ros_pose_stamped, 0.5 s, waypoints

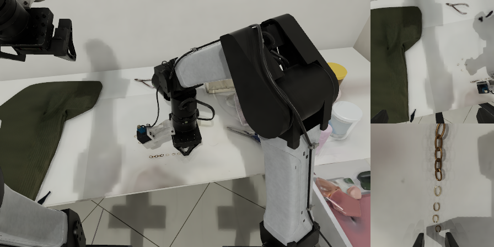R 281 -14 21, -2 -1 -100, 98 18 -2, 23. L 279 243 305, 48 -1 -88, -1 -100 0, 94. Camera -130 -22 560, 68 1 -73, 1 -100 -1
right_pose: {position: {x: 0.2805, y: -0.0135, z: 0.0206}, orientation: {x: -0.639, y: -0.769, z: 0.011, w: 0.003}}
right_gripper: {position: 0.0233}
left_pose: {position: {x: 0.2789, y: 0.2425, z: 0.3054}, orientation: {x: 0.969, y: -0.006, z: 0.247, w: 0.002}}
left_gripper: {position: 0.0944}

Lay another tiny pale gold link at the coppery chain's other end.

right_pose: {position: {x: 0.2810, y: -0.0545, z: 0.1348}, orientation: {x: -0.835, y: -0.545, z: -0.061, w: 0.044}}
right_gripper: {position: 0.0243}
left_pose: {position: {x: 0.2956, y: 0.1873, z: 0.2186}, orientation: {x: 0.946, y: -0.280, z: 0.159, w: 0.047}}
left_gripper: {position: 0.0547}
